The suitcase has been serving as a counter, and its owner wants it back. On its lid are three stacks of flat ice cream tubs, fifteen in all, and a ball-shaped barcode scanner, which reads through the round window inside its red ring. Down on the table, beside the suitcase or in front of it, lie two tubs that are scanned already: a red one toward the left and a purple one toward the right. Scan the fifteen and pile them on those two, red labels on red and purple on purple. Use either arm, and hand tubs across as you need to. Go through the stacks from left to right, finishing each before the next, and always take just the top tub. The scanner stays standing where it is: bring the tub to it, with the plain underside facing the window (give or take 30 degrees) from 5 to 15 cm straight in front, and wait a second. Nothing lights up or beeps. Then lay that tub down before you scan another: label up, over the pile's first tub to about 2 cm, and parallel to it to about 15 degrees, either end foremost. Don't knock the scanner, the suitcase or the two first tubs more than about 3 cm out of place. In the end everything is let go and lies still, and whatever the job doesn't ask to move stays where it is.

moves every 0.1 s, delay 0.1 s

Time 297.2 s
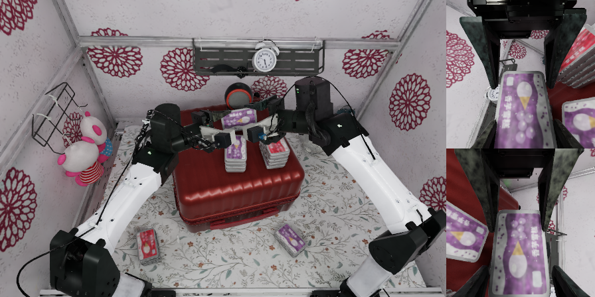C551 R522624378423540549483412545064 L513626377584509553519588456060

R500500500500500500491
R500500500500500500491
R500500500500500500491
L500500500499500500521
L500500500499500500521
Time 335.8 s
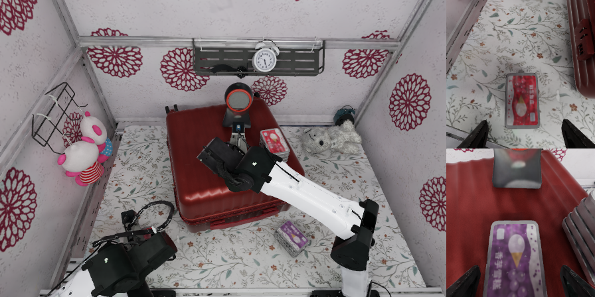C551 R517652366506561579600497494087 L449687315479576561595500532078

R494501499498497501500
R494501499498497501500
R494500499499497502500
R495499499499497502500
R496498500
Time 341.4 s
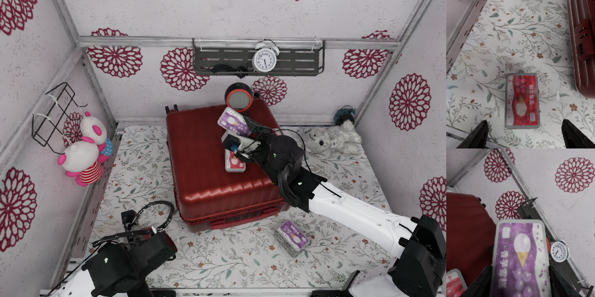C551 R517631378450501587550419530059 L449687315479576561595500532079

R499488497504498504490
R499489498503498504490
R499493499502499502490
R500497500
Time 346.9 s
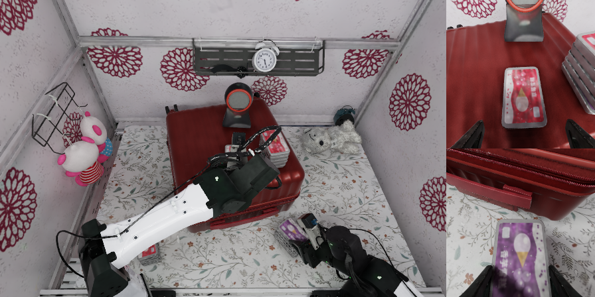C551 R564700325452562562580500561059 L516649357501553585600501497087

hold
hold
R500500500500500500522 L499503498495500502500
R500500500500500500522 L497506496490501504500
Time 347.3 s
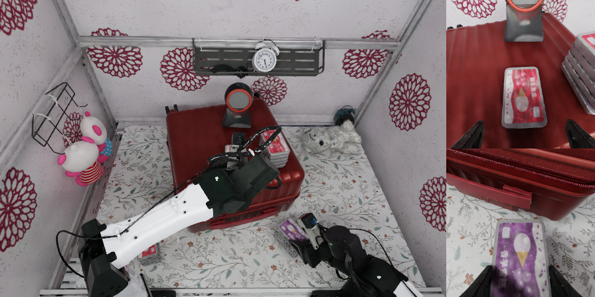C551 R564700325452562562580500561062 L516649357501553585600501497087

R500501500500500499515 L495511493480501507500
R501502499 L493522489470500510500
R504501496498500498500 L494527491465499509500
R507499494496501497500 L492529491464498507500
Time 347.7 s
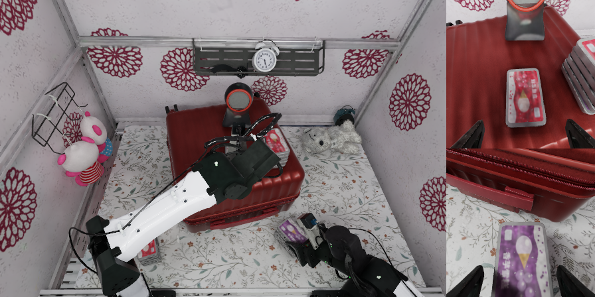C551 R564700325452561562579500561080 L515645358501564577600503497087

R512490487494501495500 L497529503472498502500
R515478482493500494500 L504529513480499498500
R514465483497500497500 L508529519488499498500
R514463484 L512525522495500498500
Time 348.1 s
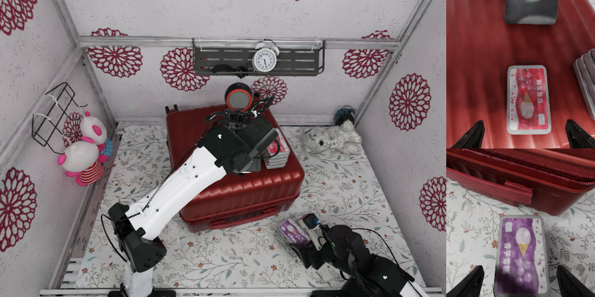C551 R566696323454565560579500561080 L514649363499578562600501501087

R509469489501500500500 L511522517
R505472495503500502500 L508520513
R503482497503500502500 L504521507497501502500
R503488498 L501520504496501503500
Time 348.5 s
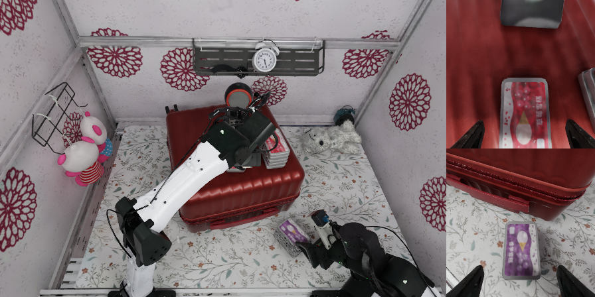C551 R567686321453563561579500561080 L515653368500579561600499502087

R502491497 L502515501496501502500
R502492498 L502515500496501502500
R502492498 L503515500496501502500
R503492498 L503515500496501502500
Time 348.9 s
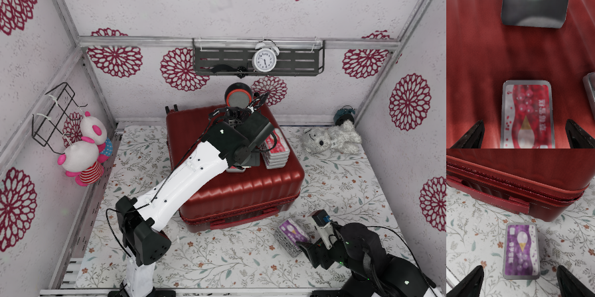C551 R567686321452563561579500561080 L515653369499579561600499502087

R502493499 L503515499496501502500
R502496499 L503515499496501502500
L503515500496501502500
L503512500497501502500
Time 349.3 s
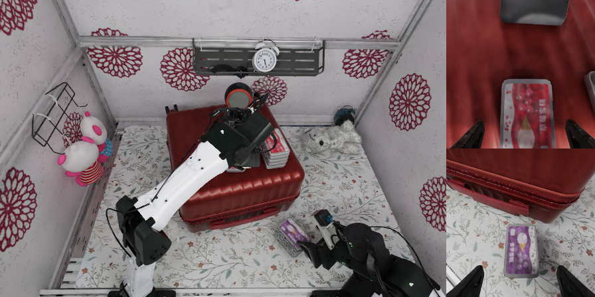C551 R568684320452562562579500561080 L515655369499580560600500502087

L502507500
L501502500
hold
hold
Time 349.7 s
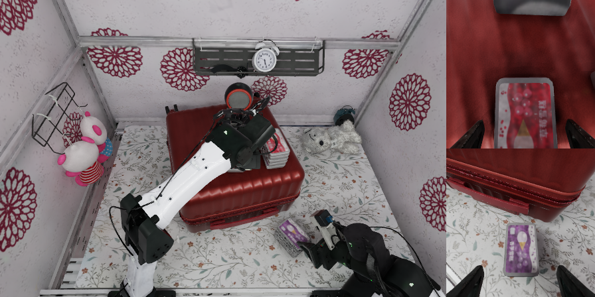C551 R568684320452562562579500561080 L516657369498582558600501501087

L500499500500500500463
L500499500500500500463
L500499500500500500480
L499499500500500500491
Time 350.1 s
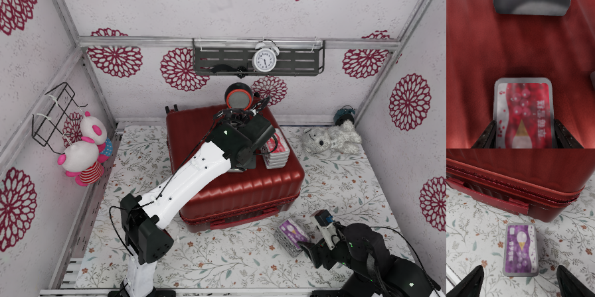C551 R568684320452562562579500561080 L516657369498582558600501501060

L499499500500500500491
L499499500500500500491
L497497497499499501490
L495495495497499503490
L494482496500502505490
L495470498504506506490
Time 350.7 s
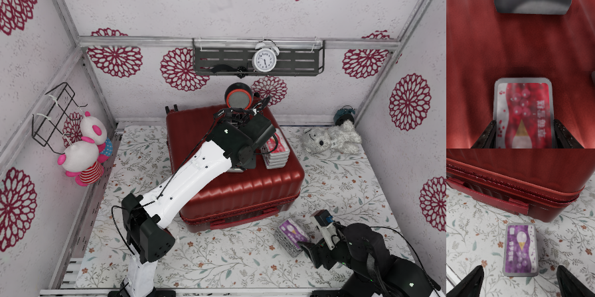C551 R568684320452562562579500561080 L516657369497582557600503501060

L503452511518513507490
L511439524531519507490
L514437528539521509490
L513430526543522507490
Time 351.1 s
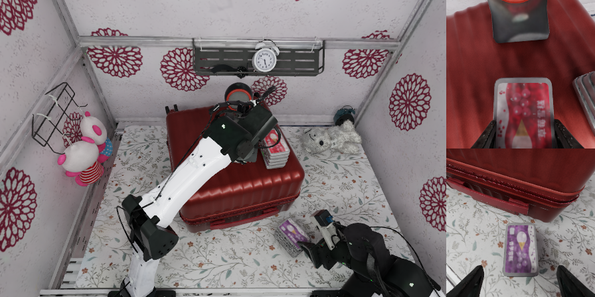C551 R568684320452562562579500561080 L517649372500577564599508491060

L508428520544520506490
L506429517543519505490
L505435513541518505490
L505439510540518506490
